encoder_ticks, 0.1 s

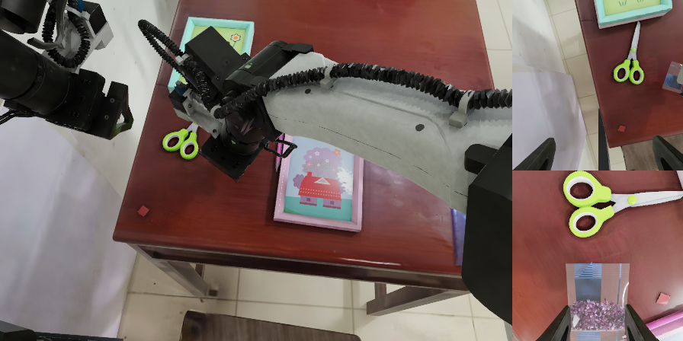R joints 49 127 101 -46 -3 -11, 318 75 51, 15 26 -95, 87 -50 1, 49. L joints -11 83 70 -58 1 3, 314 249 162, 31 -8 -95, -23 -97 1, 90. Camera 53 0 564, 42 6 -90, 7 -100 -3
2608,3498,3198,1520,2013,1928,49,1929,2997,2847,1386,2063,2082,90

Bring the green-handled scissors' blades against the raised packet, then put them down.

2562,3453,3189,1552,2004,1943,38,1894,3053,2832,1451,2056,2072,89
